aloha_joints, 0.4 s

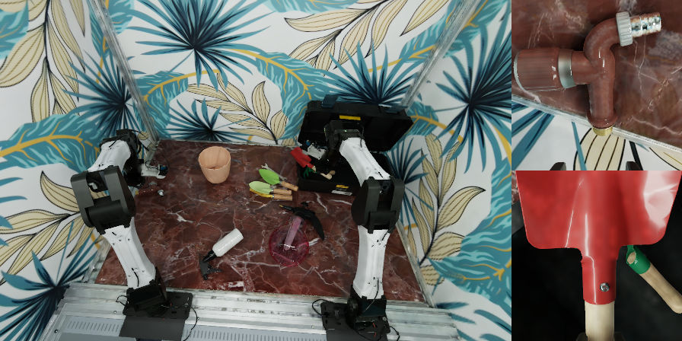R joints 7 129 123 -67 -2 -45, 503 -237 114, 26 8 -96, 77 -62 15, 16. L joints 23 118 99 -60 -7 96, 398 494 91, 11 20 -97, -95 -28 -16, 38. Camera -101 20 817, 64 1 -77, 6 -100 3
[0.398, 2.056, 1.727, -1.050, -0.130, 1.676, 0.40, 0.121, 2.254, 2.140, -1.166, -0.042, -0.780, 0.17]

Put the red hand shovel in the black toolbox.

[0.398, 2.056, 1.727, -1.050, -0.130, 1.676, 0.40, 0.015, 2.240, 2.160, -1.105, -0.117, -0.981, 0.00]
